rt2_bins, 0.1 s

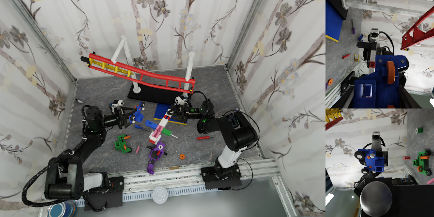R 278 -65 202, 7 100 5, -10 6 -99, 19. L 278 107 230, 21 -98 -7, 13 -4 99, 60. Camera -129 -4 961, 50 -3 -86, -10 -99 -2

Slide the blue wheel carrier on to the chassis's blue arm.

0 128 128 128 128 128 128 245 127 126 127 128 127 128 132
